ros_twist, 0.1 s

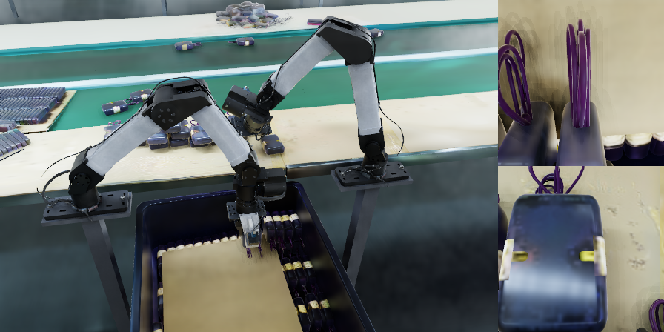R 246 -72 36, 70 5 -72, 10 -99 3, 69. L -12 -20 -136, 5 2 -100, 0 100 2, 25. Camera -813 116 697, 79 -14 -60, -18 -98 0

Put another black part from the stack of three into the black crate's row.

right_twist: {linear: {x: 0.000, y: 0.000, z: 0.000}, angular: {x: 0.00, y: 0.00, z: 0.00}}
right_gripper: {position: 0.068}
left_twist: {linear: {x: 0.000, y: 0.000, z: 0.000}, angular: {x: 0.00, y: 0.00, z: 0.00}}
left_gripper: {position: 0.014}
